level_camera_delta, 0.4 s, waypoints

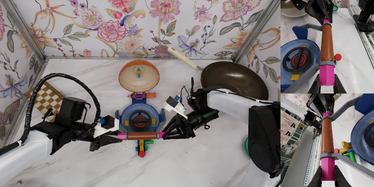R 99 571 226, -88 31 -36, -4 71 71, 22. L -70 571 216, 88 47 4, 5 -1 -100, 22. Camera 696, 1 81 58, 100 -1 0

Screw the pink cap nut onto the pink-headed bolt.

R500500500500500500496 L501498501545501502496
